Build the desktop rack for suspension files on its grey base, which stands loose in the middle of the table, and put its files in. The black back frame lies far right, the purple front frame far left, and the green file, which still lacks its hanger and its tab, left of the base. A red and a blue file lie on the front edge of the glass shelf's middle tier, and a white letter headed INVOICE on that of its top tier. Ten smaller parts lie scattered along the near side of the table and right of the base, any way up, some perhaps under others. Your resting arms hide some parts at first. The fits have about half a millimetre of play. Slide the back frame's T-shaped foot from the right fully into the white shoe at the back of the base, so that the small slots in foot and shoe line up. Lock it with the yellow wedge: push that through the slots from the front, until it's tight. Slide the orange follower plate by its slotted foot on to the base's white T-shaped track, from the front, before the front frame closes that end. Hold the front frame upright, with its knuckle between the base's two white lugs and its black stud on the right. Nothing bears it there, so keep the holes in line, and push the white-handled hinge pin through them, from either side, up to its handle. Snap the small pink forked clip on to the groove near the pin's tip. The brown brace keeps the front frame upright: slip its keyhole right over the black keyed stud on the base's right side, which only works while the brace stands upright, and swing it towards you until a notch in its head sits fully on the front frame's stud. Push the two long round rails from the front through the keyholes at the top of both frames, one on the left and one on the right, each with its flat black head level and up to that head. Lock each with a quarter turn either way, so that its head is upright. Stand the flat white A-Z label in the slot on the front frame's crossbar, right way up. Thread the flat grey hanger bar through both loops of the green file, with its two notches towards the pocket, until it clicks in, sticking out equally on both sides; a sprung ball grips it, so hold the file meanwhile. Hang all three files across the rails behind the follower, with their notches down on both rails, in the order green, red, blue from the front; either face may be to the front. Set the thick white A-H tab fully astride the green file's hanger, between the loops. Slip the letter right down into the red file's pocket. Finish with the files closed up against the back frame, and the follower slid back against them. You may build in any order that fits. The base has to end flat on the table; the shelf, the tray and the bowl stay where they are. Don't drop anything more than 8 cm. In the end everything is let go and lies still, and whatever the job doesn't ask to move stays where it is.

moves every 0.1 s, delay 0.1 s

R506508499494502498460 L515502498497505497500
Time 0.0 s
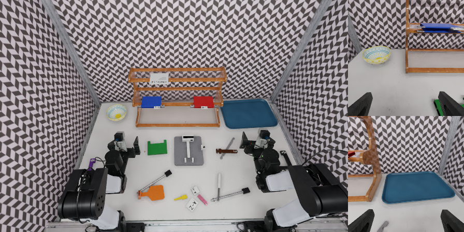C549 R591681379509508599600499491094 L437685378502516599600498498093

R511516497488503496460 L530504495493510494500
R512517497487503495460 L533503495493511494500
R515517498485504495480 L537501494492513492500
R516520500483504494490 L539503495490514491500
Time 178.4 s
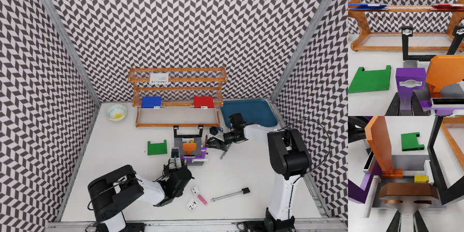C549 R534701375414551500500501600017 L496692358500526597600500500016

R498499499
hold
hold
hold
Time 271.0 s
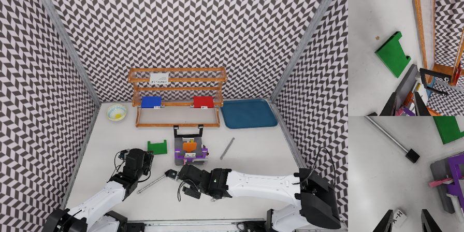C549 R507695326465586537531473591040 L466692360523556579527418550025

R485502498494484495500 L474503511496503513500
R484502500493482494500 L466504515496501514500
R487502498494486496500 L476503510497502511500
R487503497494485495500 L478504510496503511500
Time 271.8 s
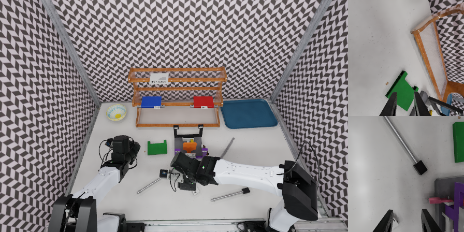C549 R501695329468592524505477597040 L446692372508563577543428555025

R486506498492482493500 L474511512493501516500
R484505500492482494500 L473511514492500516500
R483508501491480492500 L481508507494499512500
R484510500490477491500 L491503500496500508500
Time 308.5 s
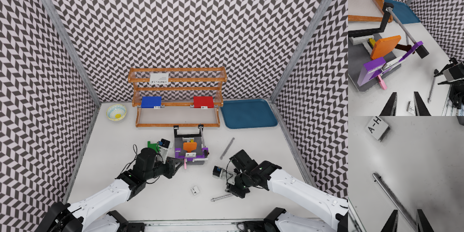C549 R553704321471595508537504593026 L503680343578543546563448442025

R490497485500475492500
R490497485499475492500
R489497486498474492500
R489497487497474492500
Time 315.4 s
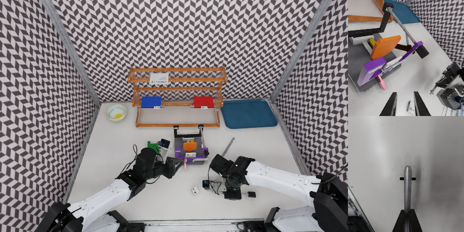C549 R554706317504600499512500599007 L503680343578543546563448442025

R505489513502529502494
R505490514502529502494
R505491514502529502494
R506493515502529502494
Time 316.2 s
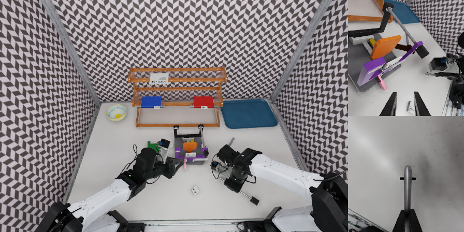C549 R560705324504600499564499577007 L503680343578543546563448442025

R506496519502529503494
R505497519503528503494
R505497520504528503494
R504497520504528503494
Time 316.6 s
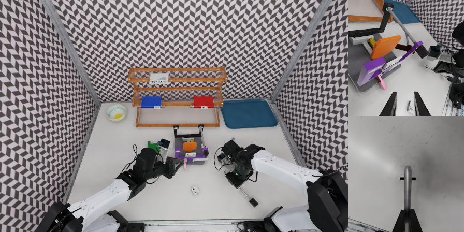C549 R564706328503600497583499556007 L503680343578543546563448442025

R505497521504529503494
R504498521504529502494
R504498521504529502494
R503498520505528502494
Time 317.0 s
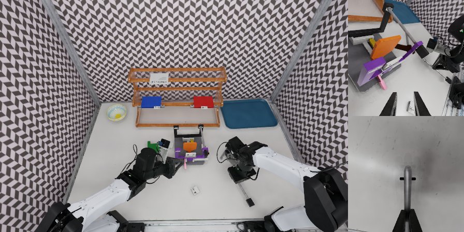C549 R567707332503600496595499530007 L503680343578543546563448442025

R504498519505529502494
R503498518505529502494
R503499517504529502494
R502499515504529502494
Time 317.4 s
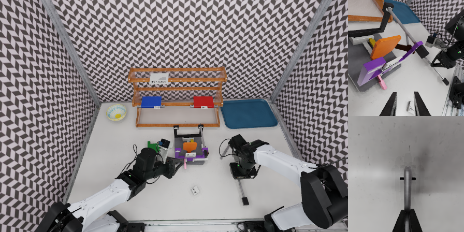C549 R570708334502600496600498503007 L503680343578543546563448442025

R502499513503530501494
R500502511503522501494
R499504510503514501494
R498504510504507501494
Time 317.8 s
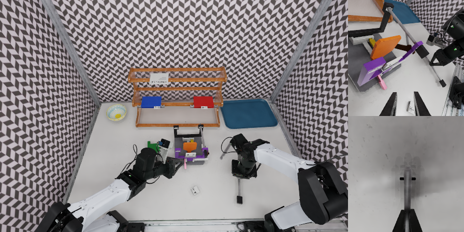C549 R571710336501600495598498479007 L503680343578543546563448442025

R499505508504504501494
R500507506503503501494
R500506504502502500494
R500505504
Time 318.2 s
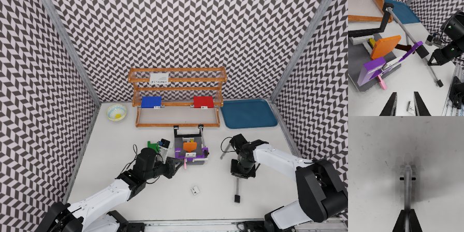C549 R570711337501600497597499475007 L503680343578543546563448442025

R500504504
R500504503
R500504503
R500503503
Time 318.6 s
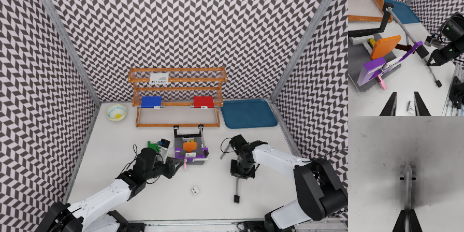C549 R570713337500600497597499475007 L503680343578543546563448442025

R500501504
R500500503
R500500503
R500500503
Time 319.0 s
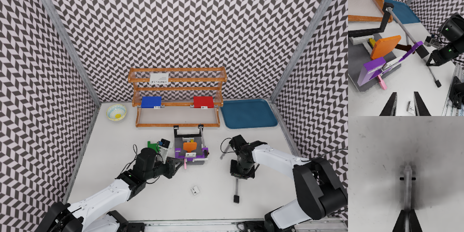C549 R570713337500600497597499475007 L503680343578543546563448442025

R501500502
hold
hold
hold
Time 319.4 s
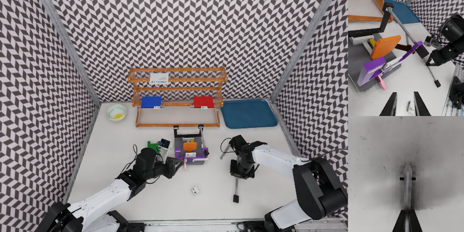C549 R570714337500600498597499474007 L503680343578543546563448442025

hold
R500499501500500500526 L514499497497499505516
R500500501500500500526 L529497494494498510516
R500500501500500500519 L531495494494497510509
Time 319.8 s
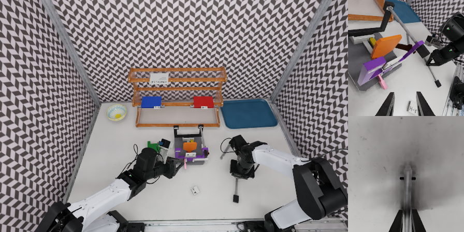C549 R570714338500600498597499474022 L505680342577545545564448443036

R500497501 L531497496493494513500
R500494501 L527505495491491516500
R500492501 L524508496490491516500
R500488501 L525509492490491516500
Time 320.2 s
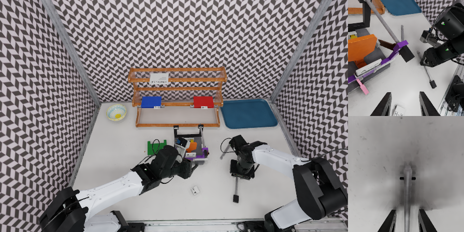C549 R570714337500600498597499474032 L519678339572556541569453445040

R500483502 L524511491490490518500
R499482503 L518511494492491515500
R500480502 L520512490491492516500
R500480501 L520515487490491518500
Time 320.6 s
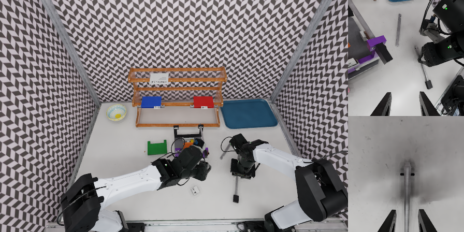C549 R570711338500600498597499474032 L530679336562568539577458451040

R500483501 L516512491492492515500
R506480502504501499500 L518515486492493516500
R513478503508502497500 L515520484491493518500
R512480503508502497500 L512516489494493515500
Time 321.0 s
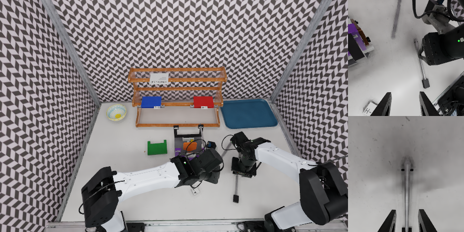C549 R571707338500600499596500474032 L539681332551579535583465457040

R522478503510502495500 L512519485493494515500
R531479502511503494500 L510521483493493517500
R530482501510502494500 L510516487494494514500
R532480503511501493500 L508519486495495514500
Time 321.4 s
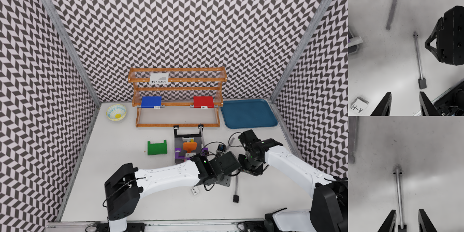C549 R577700340502599512595502468032 L547685328540586531588472462040

R534481506512500493500 L502521485494495515500
R538480507513500492500 L507520486495495514500
R541478509515500492500 L508521485495495514500
R540477510515499492500 L505522484495495515500
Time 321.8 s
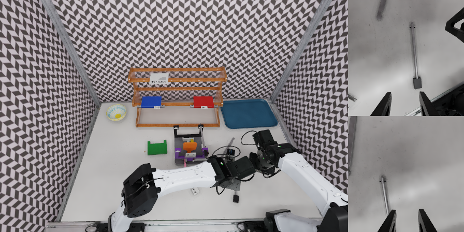C549 R587694341507597524593502464032 L553689324532591527591478466040

R541477512516499492500 L504522485495495515500
R529483511512498493500 L498518489497496512500
R527482513512497492500 L495518489497496512500
R529480515513497492500 L496518488497497513500
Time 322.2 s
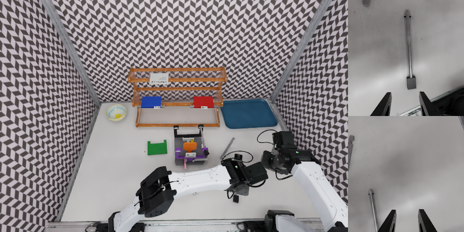C549 R599688343513592536592502460032 L558694320524594523594484469040

R536477516516498492500 L502518487497497512500
R527480514514498493500 L498518488497497511500
R521484509511496495500 L493519488497497512500
R518488505508496496500 L492516490497497511500
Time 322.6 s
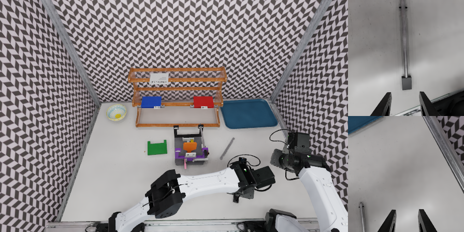C549 R610683345521587545590501457032 L562697318518596521595488471040

R520490501506497497500 L495515491497498510500
R517490501506497497500 L494516490497498510500
R512491503506496497500 L493515489497499509500
R508492504505496497500 L491514490497499509500
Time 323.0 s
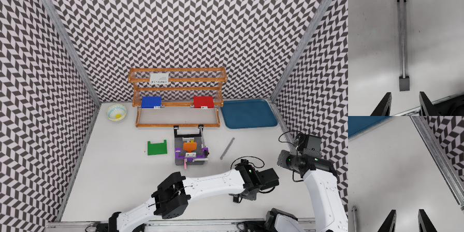C549 R617681343523585547590500456032 L564699317515597520596491472040

R504493506505496498500 L492513490497499509500
R501493507504496498500 L494513490498498508500
R500494507504496498500 L494515490498498509500
R500494507504497498500 L492517489497499510500
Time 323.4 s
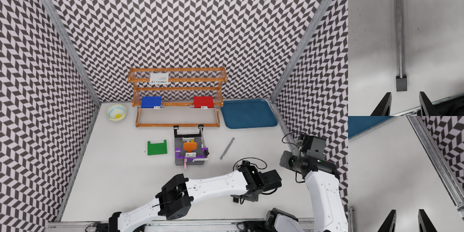C549 R618681342523584548590500456032 L566701316513597519596493473040

R500494507504497499500 L492516490497499509500
R500494507504497499500 L489513491498499509500
R500494506504498499500 L487510492498499508500
R501495504503499499500 L489508493499499507500
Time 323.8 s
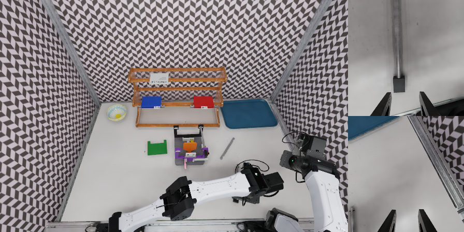C549 R618680343523584550591500458032 L566703314510598517596495473040

R501497503 L490508494499499506500
L490508495499499506500
L490508495499499506500
L492508496499499505500
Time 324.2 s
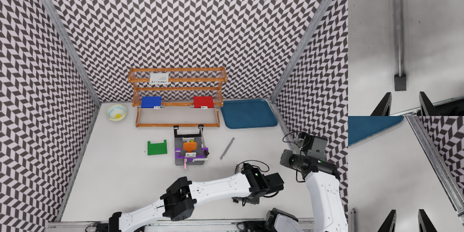C549 R618679344523582552591500459032 L566703314508598517596496474040

L494506497499500504500
L497503499
hold
hold
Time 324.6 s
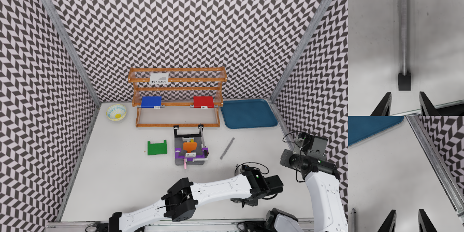C549 R618679344523582552591500459032 L564705313504599516597500474040

hold
hold
L500507500
L500512500
L499516500501501500500
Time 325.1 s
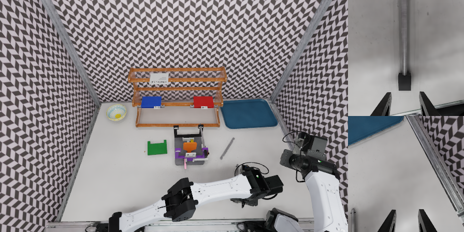C549 R618679344523582552591500459032 L563706313503599516597501474040

L502509501501501497500
L505501502502501495500
L507494502502501494500
L507494502502501494500
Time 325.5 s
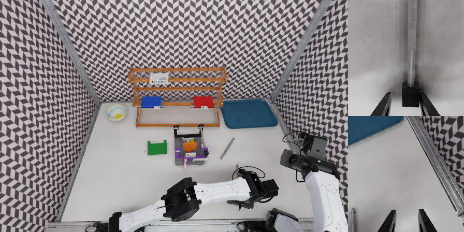C549 R618679344523582552591500459032 L562714312500599515596504474040

L506494502502501495500
L505496502502501496500
L505497502502501497500
L503498502
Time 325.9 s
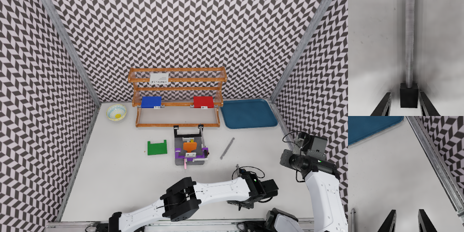C549 R618679344523582552591500459032 L562714312502599515597502474040

L502499501
hold
hold
hold
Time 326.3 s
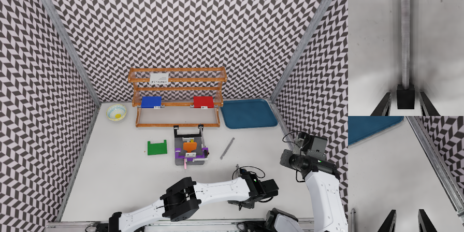C549 R618679344523582552591500459032 L563714312503599516597501474040

hold
hold
hold
hold
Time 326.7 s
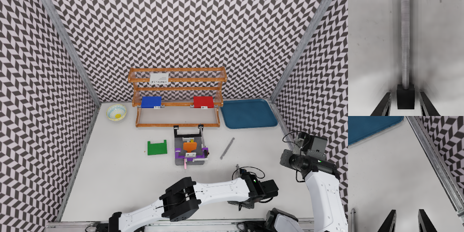C549 R618679344523582552591500459032 L563714312504599517597500474040

hold
hold
L500499501500500500460
L500499501500500500460
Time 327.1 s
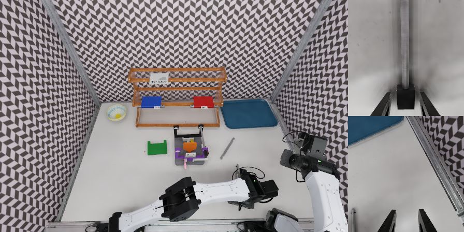C549 R618679344523582552591500459032 L563714312504598517596500473031

L499499501500500500480
L500499500500500500480
L500499500499500500480
L499494500
L499490500
L499480499
L499470499
R484499500502494500500 L496466497500497499490
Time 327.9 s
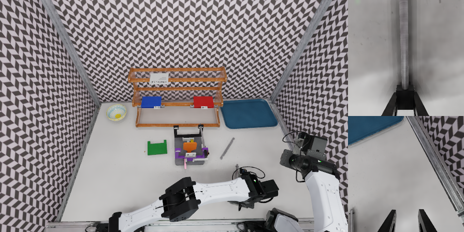C549 R618680344523582552591500459032 L563712312504598517596501473021

R469498500505487501500 L489470494500495500490
R466498499505486501500 L485478493499494501490
R460497499507484502500 L482472491500493499490
R457498501507482503500 L481466490500492496490
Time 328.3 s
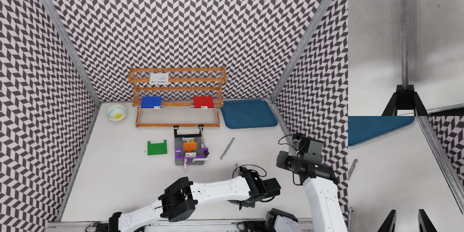C549 R611678344518580558595502467032 L560706311502599517597503475021

R463500501506485503500 L484468492500492495490
R462498502507485503500 L483467491500491494490
R460496503508484503500 L479470489500490494490
R463496504508485503500 L478476489500491496490
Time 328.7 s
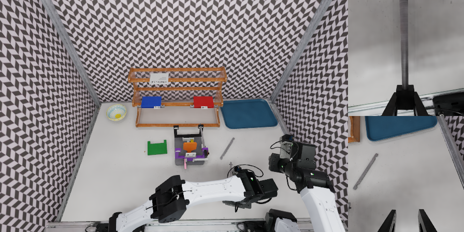C549 R598678344505576564599505487032 L551699308500599516598503482021

R465493505509486503500 L476475489500491496490
R465492506510487503500 L474475489500491495490
R463493505510486503500 L469477489500491497490
R462492505510487503500 L467476489500491496490
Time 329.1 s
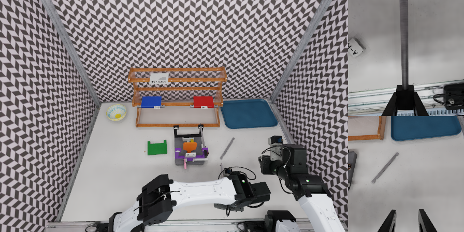C549 R588677344494572569600507501032 L542694304499599516599503487021

R463490505511487504500 L467477489500491496490
R464489506511488504500 L465480490500491497490
R465489506511489504500 L464481491500492497490
R463488506511488504500 L463482493500492497490
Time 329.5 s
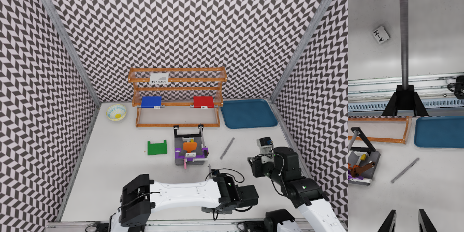C549 R576675343480566572598510519032 L530689301499599516600502493021

R464488506511488504500 L463484494500492497490
R464487505512489504500 L463484498500492497490
R463486505512488505500 L461486502500492498490
R463487505511488505500 L461487505500493499490
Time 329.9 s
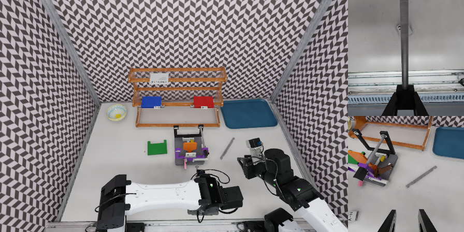C549 R563673343465559573593510537032 L516684298500599516600501498021

R463486505511488505500 L462489514499494499490
R460487504511487505500 L464491524499494500490
R461487503511487505500 L467493526499496500490
R460488502511487505500 L479496520
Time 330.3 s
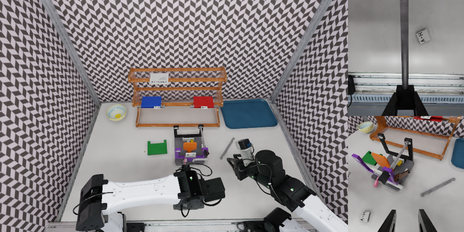C549 R553672342454554570587510549032 L506681304500599516600499505021

R461488501511487504500 L490498513
R463489500511487504500 L497499509
R474489501509491503500 L499500506
R480494499506492502500 L501500503
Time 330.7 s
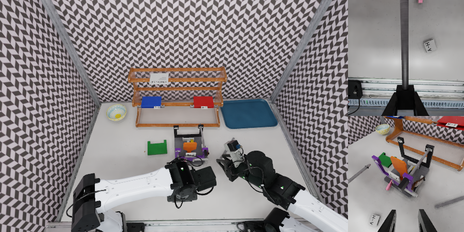C549 R542672342444550566579509560032 L502681309499599516600500505021

R483498497504492501500
R484501495503492500500
R485503494502492499500
R486502494502493500500
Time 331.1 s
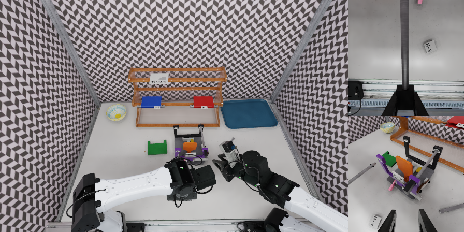C549 R538673342442550564576507564032 L502681309499599516600500504021

R487502494502493500500
R487502495502493500500
R487503494501493500500
R488502495501494500500
